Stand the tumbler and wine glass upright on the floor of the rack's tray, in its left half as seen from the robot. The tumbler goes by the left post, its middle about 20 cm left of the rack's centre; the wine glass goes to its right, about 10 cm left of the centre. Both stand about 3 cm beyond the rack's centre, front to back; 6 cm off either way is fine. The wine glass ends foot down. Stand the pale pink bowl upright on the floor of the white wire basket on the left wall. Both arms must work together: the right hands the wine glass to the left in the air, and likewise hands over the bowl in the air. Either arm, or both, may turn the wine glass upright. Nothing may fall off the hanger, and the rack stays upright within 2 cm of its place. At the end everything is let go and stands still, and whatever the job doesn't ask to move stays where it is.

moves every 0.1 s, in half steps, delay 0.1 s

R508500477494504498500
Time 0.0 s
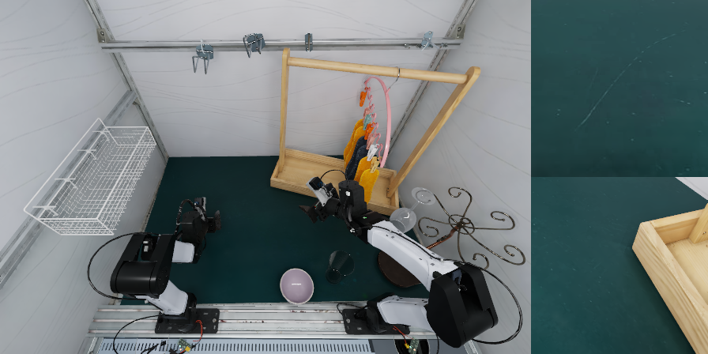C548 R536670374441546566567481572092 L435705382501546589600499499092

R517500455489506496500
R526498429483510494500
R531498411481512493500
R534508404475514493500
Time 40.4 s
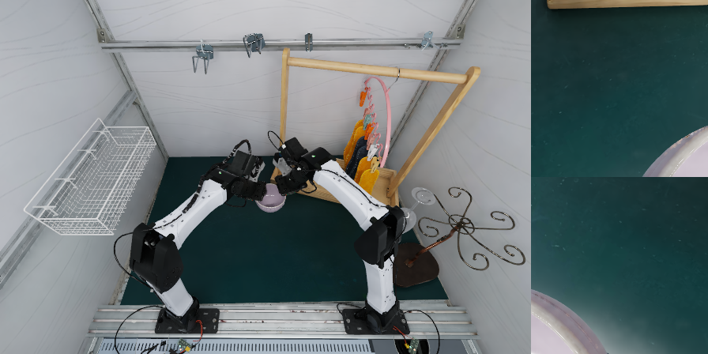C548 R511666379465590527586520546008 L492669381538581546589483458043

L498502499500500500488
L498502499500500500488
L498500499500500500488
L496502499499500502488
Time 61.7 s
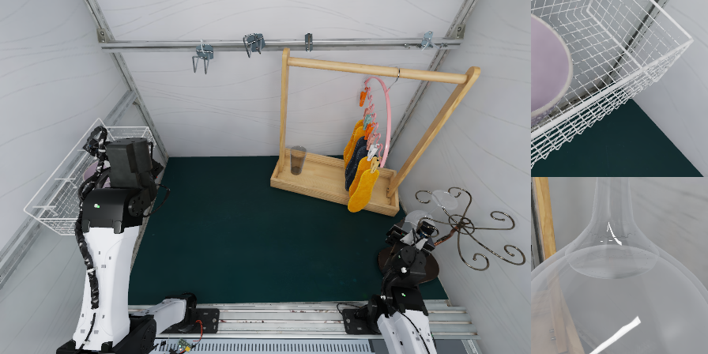C548 R614661340562496578578500438068 L413609360451542577565458564045

R436520500494482500500 L585532519507536469500
R431518515494488500500 L587532517508536467500
R437514519496498500500 L586530517508536467500
R470508512498508499500 L563514513507528475500
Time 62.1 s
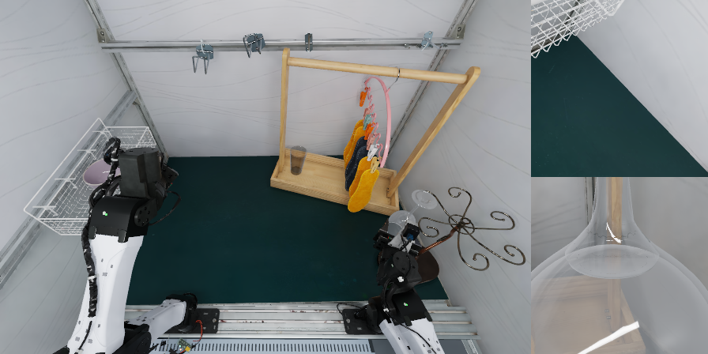C548 R601663342547499588588497453068 L425616361470546584568449552045

R475494514505508498500 L565512514507528475500
R475480516512504496500 L574516514508530473500
R459472525513488488500 L586526515506534468500
R451472529512476479500 L589528514506536466500
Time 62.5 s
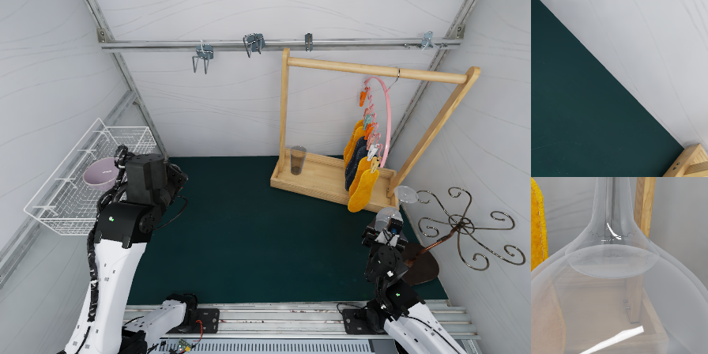C548 R593664346544501590589492456068 L434620361486547587568441543045

R452464527514470473500 L589522514506536466500
R446458529516464470500 L592522511506536466500
R438458530513458464500 L593516509507538464500
R433460531514456462500 L593516509507538464500
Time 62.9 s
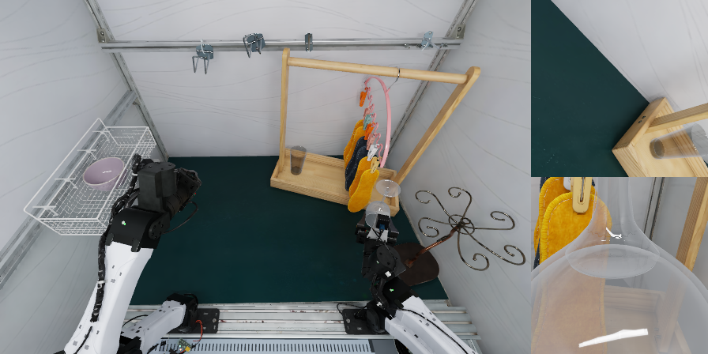C548 R586661350531494595593481468068 L445627362506548587566432533045

R426460526515454461500 L592516506507538464500
R424460525515454461500 L594514505507538464500
R422456520517454459500 L593512502507538464500
R423452518521454461500 L592508500507538464500
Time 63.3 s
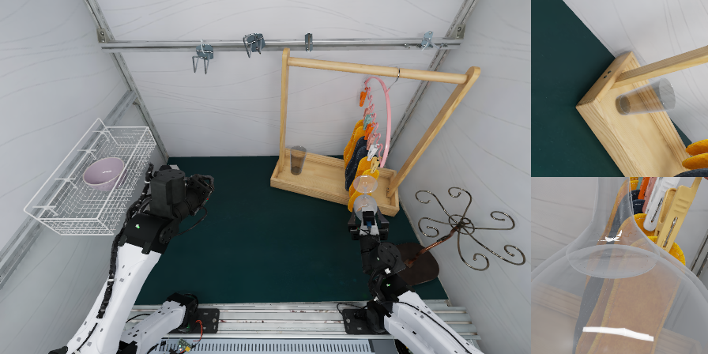C548 R577659355509489599592463487068 L457634363526546585560423523045

R422444514525454462500 L591506497507538464500
R423436512528454464500 L591504495507540464500
R424430508530454464500 L588502492507540464500
R423430506532456465500 L587500490507540464500
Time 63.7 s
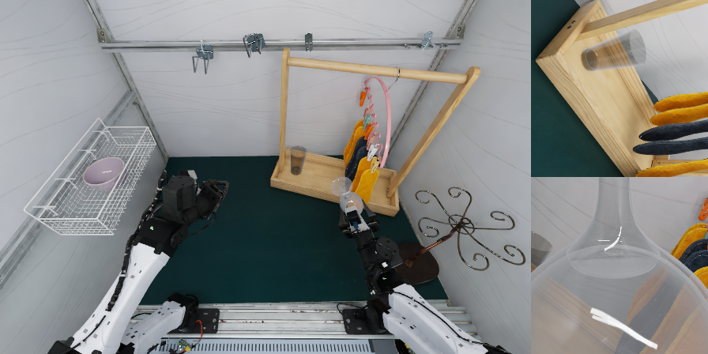C548 R567658359486488598583445506068 L468640363545542579551415515045

R424436504532456465500 L587500485505542463500
R425442502532456465500 L585500483504542465500
R429446501532456465500 L584500482504542465500
R432450500532456465500 L582502479504542467500
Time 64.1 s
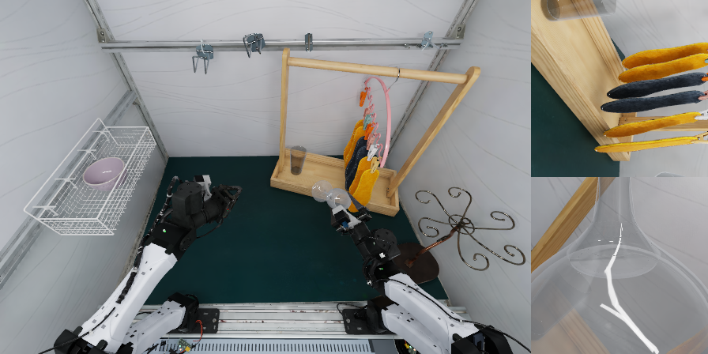C548 R557655362463488592569430518068 L478644361563534570540409509045

R433450496534456466500 L579502476504544467500
R435454497534456466500 L578498474504544467500
R435462497534454466500 L576496468504544467500
R439470499533454468500 L575494466503546469500
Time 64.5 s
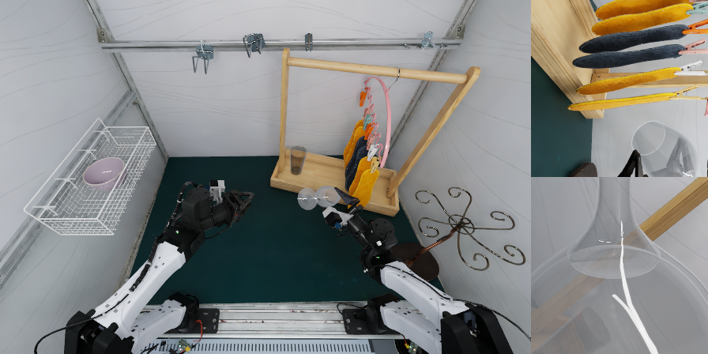C548 R548652364443489581551418525068 L488650358578527557529405505045

R441476499535454468500 L570492462503546469500
R443480498535454468500 L568492461500546470500
R445482499535454470500 L565494456500546470500
R449484500535454470500 L564494455500546472500
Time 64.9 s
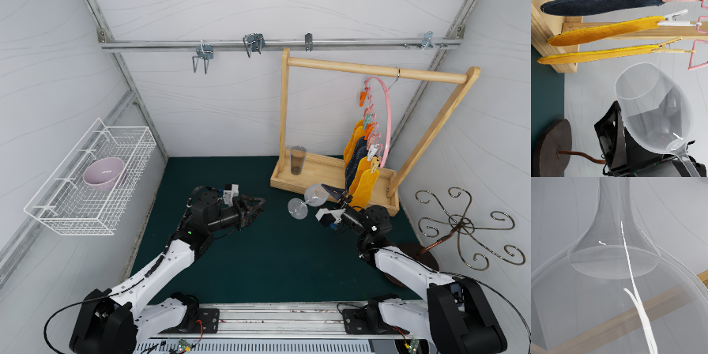C548 R539652367424492565532409525068 L497653355589518542518402503045

R450492503534454472500 L560494454499546474500
R452500508534454472500 L556490457500544477500
R453508512531454475500 L541484464503534480500
R457512514527458478500 L526482471504526484500
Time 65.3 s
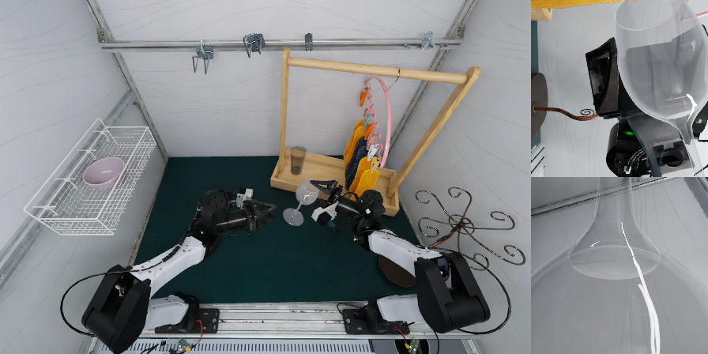C548 R532651370411495545514402516068 L506656350596509525509400504045

R467512507521466482500 L515482478504518489500
R473512505516474487500 L511486483503514492500
R477512504512478490500 L508494484501510496500
R478512509510482491500 L507498486501510498500
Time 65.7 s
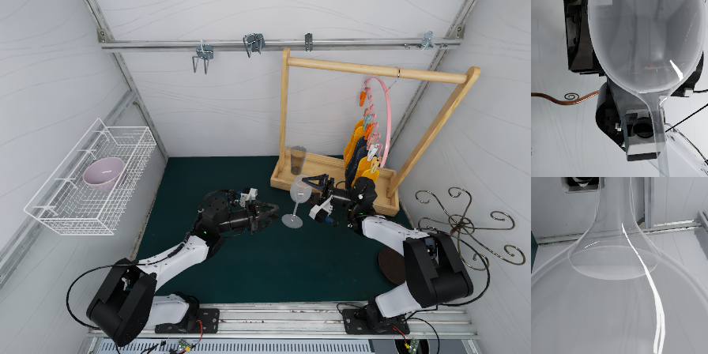C548 R527651373405498530504400506068 L507654349598504520504400502045

R481514510507484492500 L507500488498510499500
R482514508505486493500 L506500489498508499500
R481514506503486492500 L506500489498508499500
R484514503500490494500 L506500489498508499500
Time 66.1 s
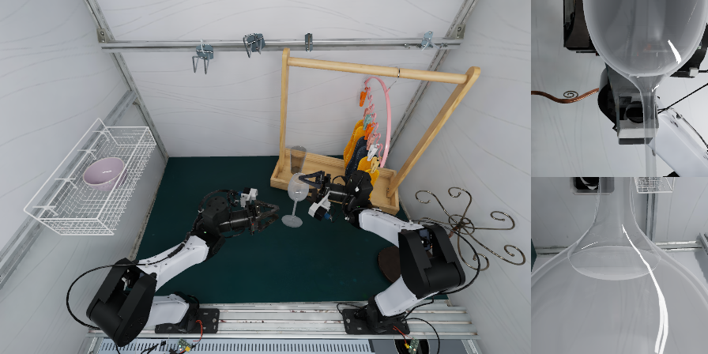C548 R525651375403500524500400500068 L507654348598504519504400502045

R486514503500492496500 L506500489500508500500
R488516504499492497500 L506500489500508500500
R490514505497494497500 L506500489500508500500
R493514502496494499500 L506500489500508500500
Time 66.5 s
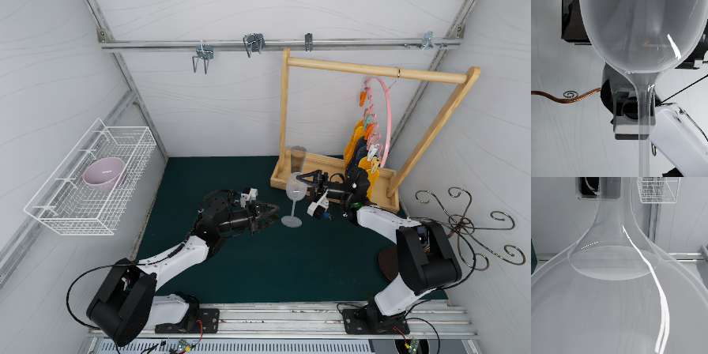C548 R523652376402501521498400498068 L507654348598504519504400502045

R494510498 L506500489500508500500
R494508498 L505500491500508500500
R494508500 L504500495
R496508500 L503498497
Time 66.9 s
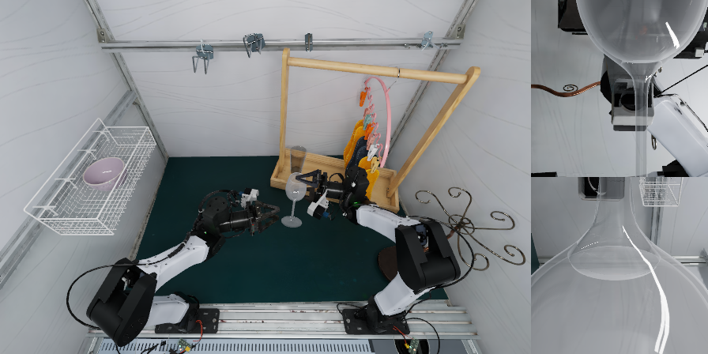C548 R523652376402502520498400498068 L508654347599504516504400502045

R496508500 L502496501
R496508500 L502496501
R496508500 L502496501
R496508500 L501496503
R496506500 L501496503
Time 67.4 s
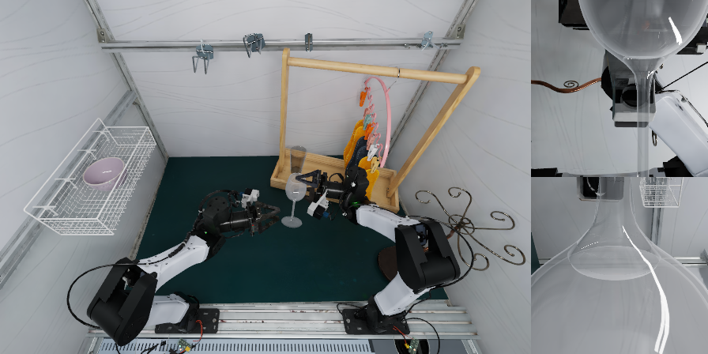C548 R523652376402502519498400499068 L508654347599504515504400503045

R496504500 L501496503
L501496503
L501496503
L501496503
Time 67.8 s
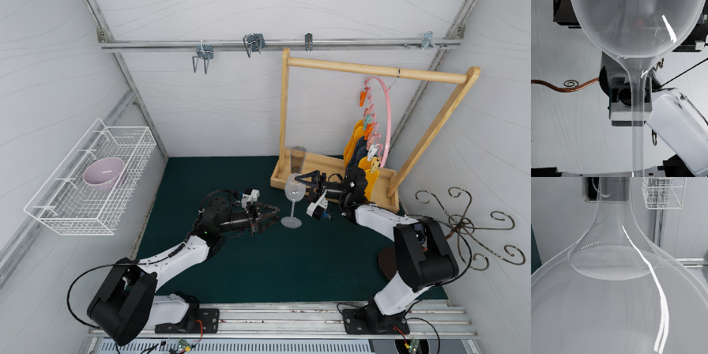C548 R522653376402502518498400499068 L508654347599504515504400503045

L501496503
L501494503
L501494503
L501492503
L501494503
L501492503
L501492503
L501492503
L501492503
L501492503
L514488503
L526484505
L541482509
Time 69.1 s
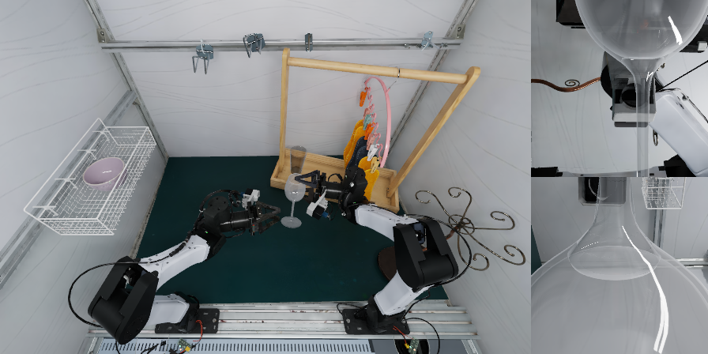C548 R522653376402502518498400500068 L509654347599504514504400503045

L546486513501496498500
L541490515498494499500
L532494516498492499500
L525492518499492497500
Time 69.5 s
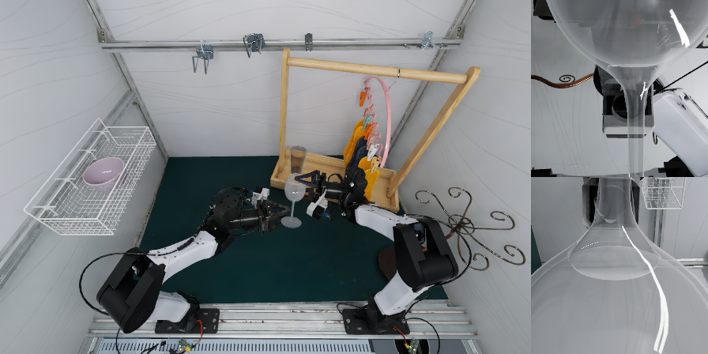C548 R522653376402502518498400500068 L516653347599504511504400502045

L522492517499492497500
L520494514501494498500
L519490511501494498500
L513488511501494496500
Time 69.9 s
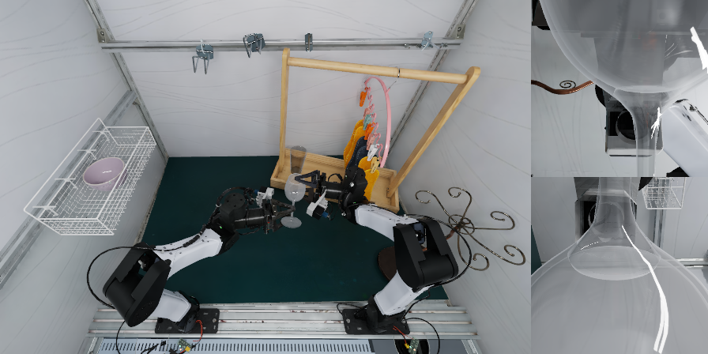C548 R522653376402502518498400500068 L520654348599505512505400503045

L513490511501494496500
L515492512501494498500
L513490511
L508490507
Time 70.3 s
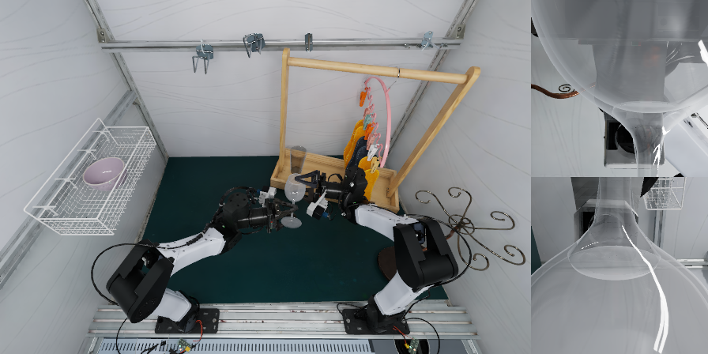C548 R522653376402502518498400500068 L522653348599505513504400503045

L504492508
L502496507
L502496507
L502496507
L502496507
L502496507
L502496505
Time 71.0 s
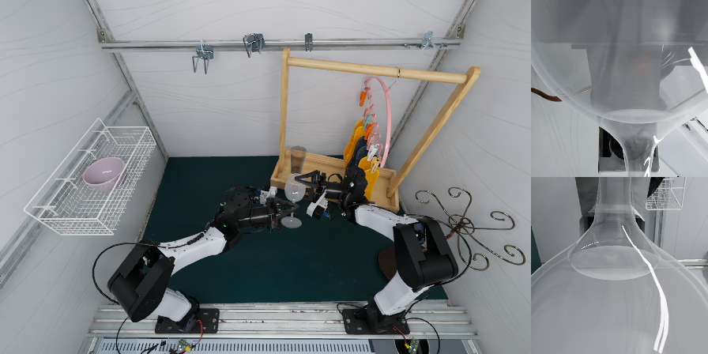C548 R522653376402502518498400500068 L523653349599505514504400503045

L501496503
hold
hold
L499498502501500498494
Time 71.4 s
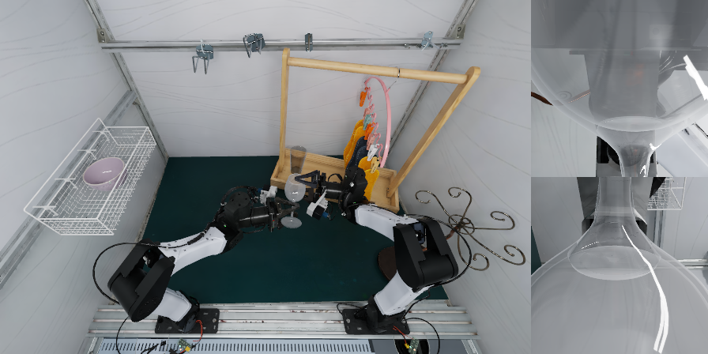C548 R522653376402502518498400500068 L523653349599504515504400503045

L500498500501500498494
L500498500501500498488
L498498499501500498488
L498498499500500500488
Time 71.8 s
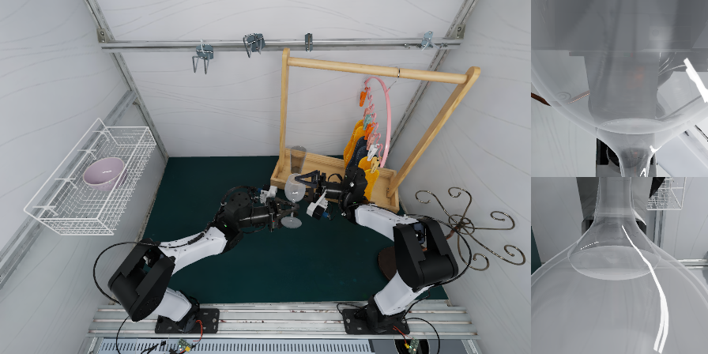C548 R522653376402502518498400500068 L523653349599504515504400503033

L499498497500502500488
L499500497500502500488
L499500497500502500488
L499500497500502500490
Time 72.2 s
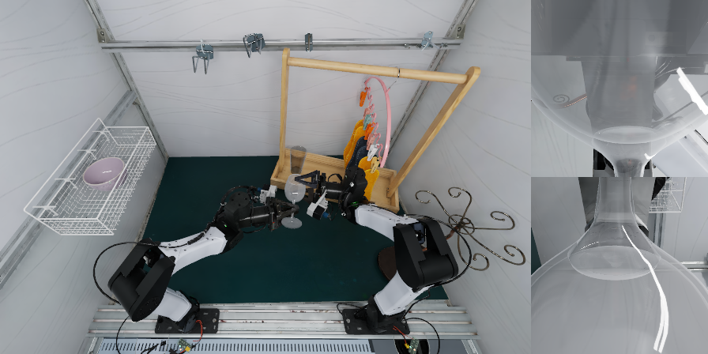C548 R522653376401502517498400500068 L523652350599504516503400503015

L499500497500502500493
L499502497500502500495
L499502497500502500495
L499502497500502500495
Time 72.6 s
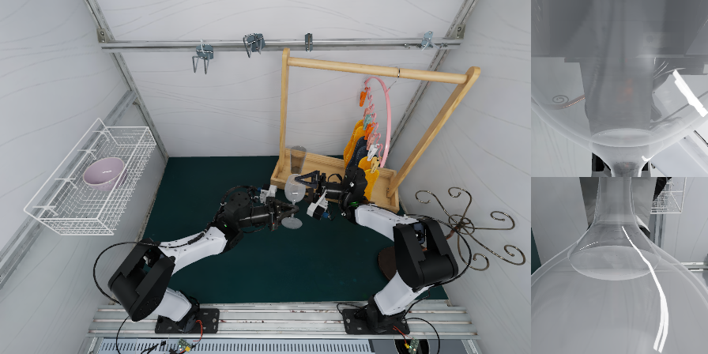C548 R522653375401502517498400500068 L523652350599503516503400503007

L499502497500502500495
L499502497500502500504
L499502497
L499502497
L500502496
L500502496
L500502496
L499502497
L500502496
L500502496
L500502496
L500502496
L500502496
hold
L499502497
L499504497
hold
L501502496
L501502496
L501502496
L501502496
L501502496
L501502496
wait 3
R500500500500500500525
R500500500500500500525
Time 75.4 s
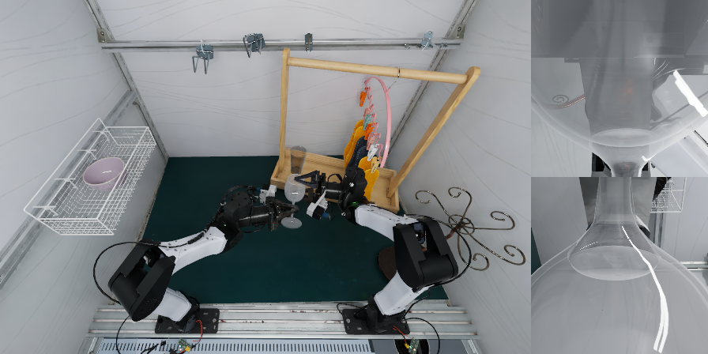C548 R522653376402502518498400500072 L523652350599503516503400503007

R500500496500498500516
R498500489498494499500 L497496508
R499502487498492499500 L496496511
R499502487498492499500 L496496511
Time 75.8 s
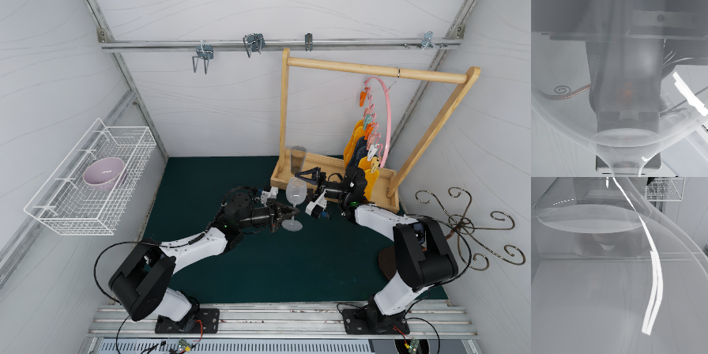C548 R522653377402502521498400498091 L524653348599504513504400504007

R503500486496492499500 L497496509
R508502484496492500500 L497494508
R536500477496492500500 L497494508
R564502471496492500500 L497494508
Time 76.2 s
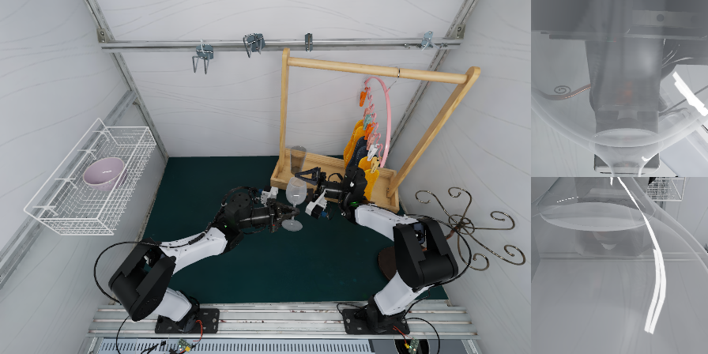C548 R523653378402502522497400498091 L524653348599504513504400504007

R564502466496490500500 L498494506
R555488450490492503500 L497496508504496500500
R546478440485494505500 L498496510506494500500
R527462433473504509500 L498498523518490503500
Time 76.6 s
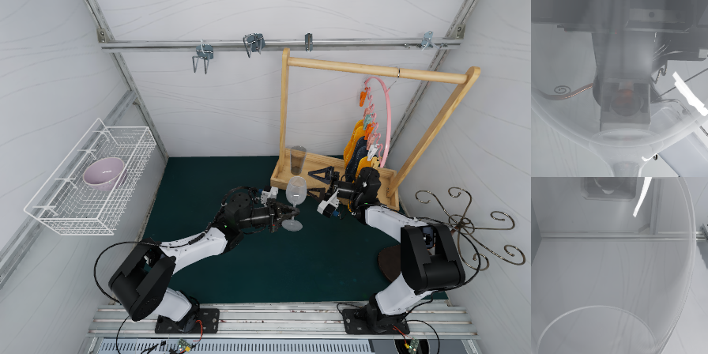C548 R534652378404502526498400498091 L524653348599504513504400504007

R514452435463512514500 L499498532533486504500
R500456442453516519500 L501498543545482504500
R498468454445522522500 L500494551554478505500
R495484466440522525500 L498486557561476503500
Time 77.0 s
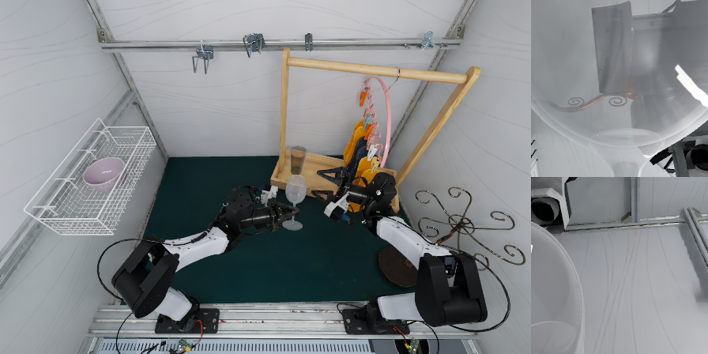C548 R537641369406498534505400505091 L524656351598506517507400494007

R499494474437524526500 L497476559565476503500
R501500479436524528500 L497470559568476502500
R501502481438524530500 L497466559570476502500
R502506484437524532500 L498460557571476503500
